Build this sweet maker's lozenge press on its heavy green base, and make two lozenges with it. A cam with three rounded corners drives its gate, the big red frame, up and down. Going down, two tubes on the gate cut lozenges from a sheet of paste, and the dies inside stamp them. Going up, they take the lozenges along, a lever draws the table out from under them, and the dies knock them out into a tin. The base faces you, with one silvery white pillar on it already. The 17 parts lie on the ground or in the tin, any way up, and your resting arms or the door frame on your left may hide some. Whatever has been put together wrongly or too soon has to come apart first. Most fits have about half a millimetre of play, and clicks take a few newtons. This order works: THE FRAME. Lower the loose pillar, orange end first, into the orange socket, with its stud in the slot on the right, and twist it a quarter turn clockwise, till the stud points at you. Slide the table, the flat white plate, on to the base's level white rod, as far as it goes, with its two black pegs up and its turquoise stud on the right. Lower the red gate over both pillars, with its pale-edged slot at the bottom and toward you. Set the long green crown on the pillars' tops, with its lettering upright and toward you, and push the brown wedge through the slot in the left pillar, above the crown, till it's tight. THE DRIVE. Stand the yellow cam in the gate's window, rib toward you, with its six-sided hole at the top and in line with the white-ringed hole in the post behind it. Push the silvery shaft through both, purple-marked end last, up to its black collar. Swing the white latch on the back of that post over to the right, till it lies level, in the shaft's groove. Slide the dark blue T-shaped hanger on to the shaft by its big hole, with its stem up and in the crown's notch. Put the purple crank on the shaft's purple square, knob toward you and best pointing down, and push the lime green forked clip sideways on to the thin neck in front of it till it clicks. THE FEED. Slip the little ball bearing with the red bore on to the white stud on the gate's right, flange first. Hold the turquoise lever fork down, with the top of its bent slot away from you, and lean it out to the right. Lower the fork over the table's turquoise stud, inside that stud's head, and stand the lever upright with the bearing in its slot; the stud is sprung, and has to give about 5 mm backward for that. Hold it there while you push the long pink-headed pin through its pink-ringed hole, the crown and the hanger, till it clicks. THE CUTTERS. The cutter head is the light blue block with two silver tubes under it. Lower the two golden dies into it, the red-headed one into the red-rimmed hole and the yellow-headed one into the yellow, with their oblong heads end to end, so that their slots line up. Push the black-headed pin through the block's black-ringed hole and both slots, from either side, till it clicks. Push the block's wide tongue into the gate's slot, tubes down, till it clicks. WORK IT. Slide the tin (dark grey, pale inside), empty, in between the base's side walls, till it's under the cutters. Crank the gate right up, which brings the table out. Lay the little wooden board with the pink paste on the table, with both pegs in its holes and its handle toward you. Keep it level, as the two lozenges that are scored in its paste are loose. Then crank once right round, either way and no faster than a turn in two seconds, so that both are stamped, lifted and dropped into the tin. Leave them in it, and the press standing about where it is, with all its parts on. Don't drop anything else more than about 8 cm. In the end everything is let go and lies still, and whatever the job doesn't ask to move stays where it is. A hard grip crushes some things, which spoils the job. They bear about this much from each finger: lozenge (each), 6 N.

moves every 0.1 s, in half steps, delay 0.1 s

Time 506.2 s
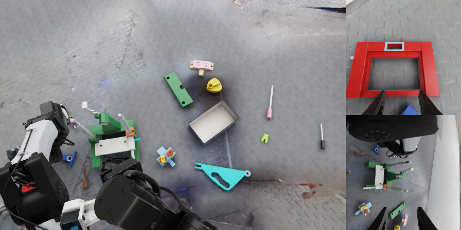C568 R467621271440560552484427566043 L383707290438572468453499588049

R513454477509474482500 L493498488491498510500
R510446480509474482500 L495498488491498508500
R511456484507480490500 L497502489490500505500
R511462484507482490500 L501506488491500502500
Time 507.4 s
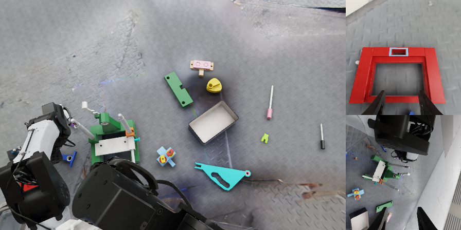C568 R468609266441569542455428554043 L382707288435567464452500587049

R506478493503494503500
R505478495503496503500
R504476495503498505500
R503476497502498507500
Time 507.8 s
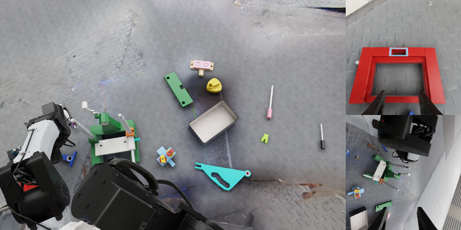C568 R468609266441570541453429552043 L382707288435567464452500587049

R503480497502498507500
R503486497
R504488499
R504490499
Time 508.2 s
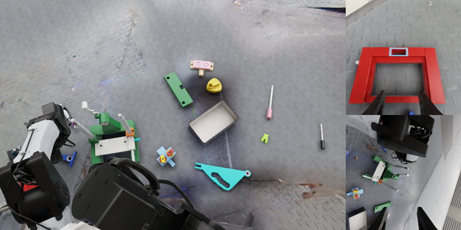C568 R468607266440569541453428552043 L382707288435567464452500587049

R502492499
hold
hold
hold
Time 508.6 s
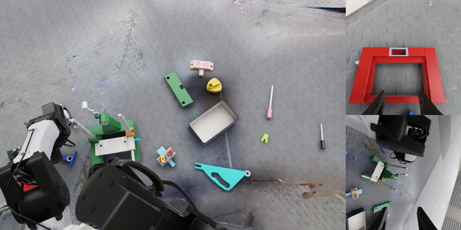C568 R468606265439567541454427551043 L382707288435567464452500587049

hold
L488500526
L477500550502502499500
L471504566
L477518550493502494500
L491528518486502492500
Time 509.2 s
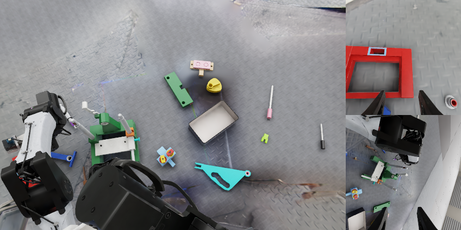C568 R468606265439567541454427551043 L377703303432568471452489587049

L496536484480502490500
L497538466478502490500
L490538468484502491500
L481540472490502493500
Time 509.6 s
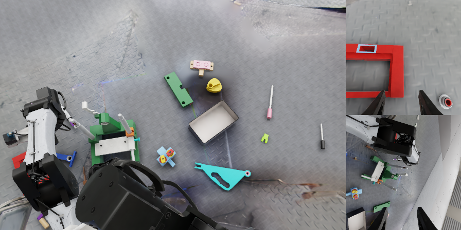C568 R468606265439567541454427551043 L376705303433568469452494588049

L482538474491502493500
L481536478493500496500
L480524488
L482522491
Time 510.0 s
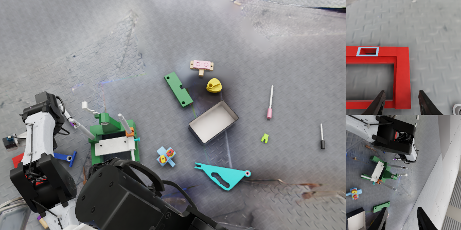C568 R468606265439567541455427551043 L375709300435568466452498588049

L480526488
L480530484
L480534482495502496500
L484532483495502496500
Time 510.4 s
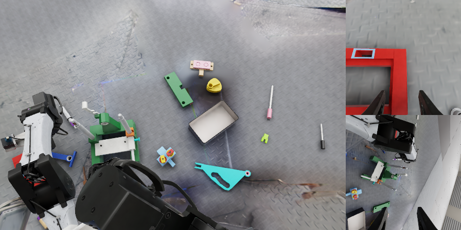C568 R468606265439567541455427551043 L373710300434568467452496588049

L489526487
L493522488
L495520488
L497518489
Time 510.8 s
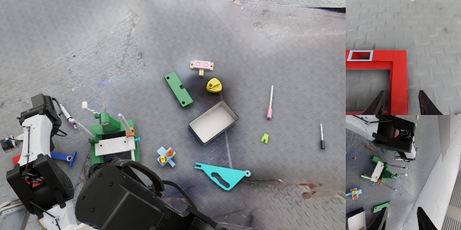C568 R468606266439567541455427551043 L371711299434568467453497588049

L495516488
L496512491
L496512491
L499506498
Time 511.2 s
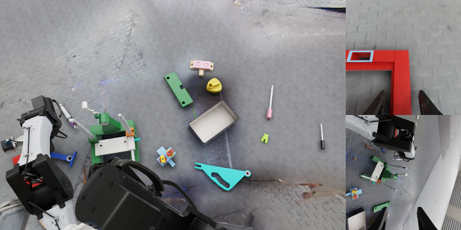C568 R468606266439567541455427551043 L371713298435568467453498588049

L501504498
L502504499
L502504499
hold
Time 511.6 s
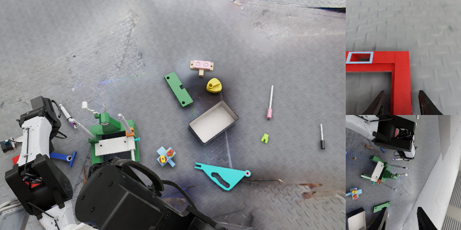C568 R468606266439567541455427551043 L371713298435568467453498588049

L502502501500500500460
L502502501500500500460
L502502501500500500470
L502502501500500500473
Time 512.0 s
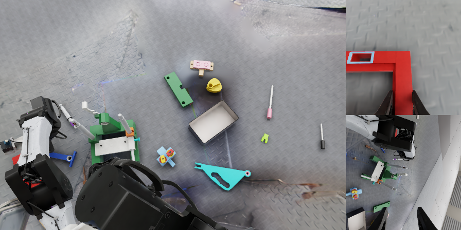C568 R468606266439567541455427551043 L371713298435568467453499588027

L502502501500500500473
L502502501500500500473
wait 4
L502494499
L504486499
L505478497
L507472496
L512460493
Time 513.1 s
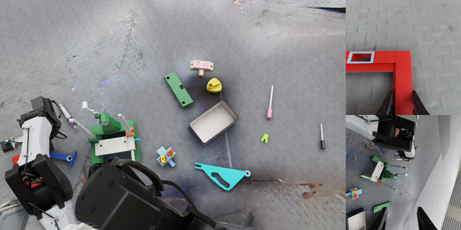C568 R468606266439567541455427551043 L371713298435568466453499588027

L517450492
L521438493
L523428498
L524416503
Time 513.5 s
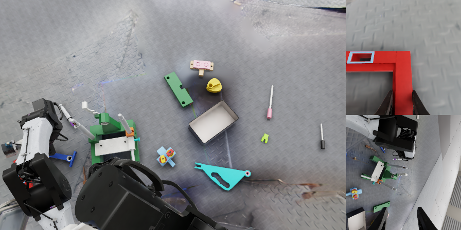C568 R468606266439567541455427551043 L373713295436569464453502588027

L521406506505500504490
L509408511507500506490
L501418511508498509490
L498430508506498508490
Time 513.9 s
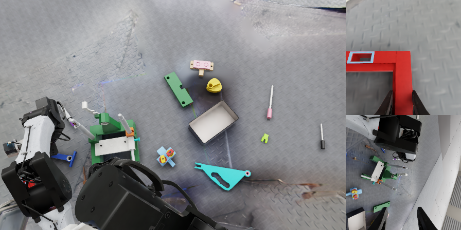C568 R468606266439567541455427551043 L377709295437570465453502588027

L496438505504500507490
L496440505502500507490
L496440507504500507490
L495440511506500508490
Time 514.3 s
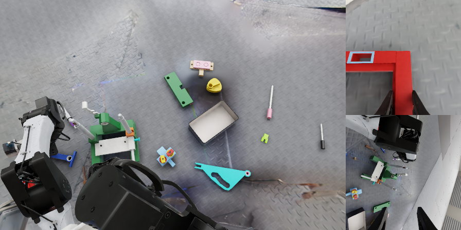C568 R468606266439567541455427551043 L377708294438569464452503588027

L493450510504500507490
L495470505
L494492498
L497504497
